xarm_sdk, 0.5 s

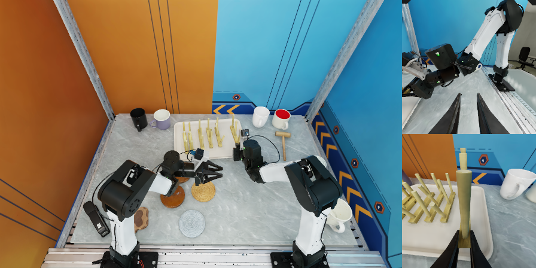R 479 -130 80, 90 16 -41, 17 -99 -2, 18. L 272 -20 181, -9 -100 4, -99 9 11, 28. Camera -129 51 874, 65 0 -76, 0 -100 0
right.set_servo_cartesian([478.9, -130.3, 80.5, -177.6, -65.5, 7.5])
right.set_gripper_position(161)
left.set_servo_cartesian([272.5, -19.6, 180.6, 68.5, -83.3, 16.4])
left.set_gripper_position(255)

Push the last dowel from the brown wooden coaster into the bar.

right.set_servo_cartesian([520.9, -115.4, 50.7, -180.4, -62.8, 8.6])
right.set_gripper_position(0)
left.set_gripper_position(252)
